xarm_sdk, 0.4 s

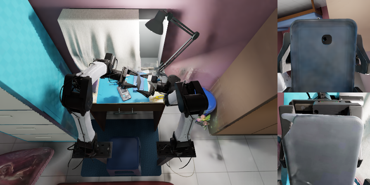R 335 -35 164, 23 97 1, 95 -23 23, 93. L 332 -10 194, -16 -96 -24, 95 -21 22, 70. Camera -151 -13 856, 52 -1 -85, -1 -100 1
right.set_servo_cartesian([335.1, -35.0, 163.9, 88.5, -76.5, 168.0])
right.set_gripper_position(835)
left.set_servo_cartesian([332.4, -10.3, 193.7, 137.3, 70.8, 36.2])
left.set_gripper_position(632)

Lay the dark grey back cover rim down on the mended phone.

right.set_servo_cartesian([335.0, -35.0, 161.9, 88.7, -76.6, 167.7])
right.set_gripper_position(844)
left.set_servo_cartesian([332.4, -10.4, 196.6, 135.8, 70.8, 34.8])
left.set_gripper_position(605)
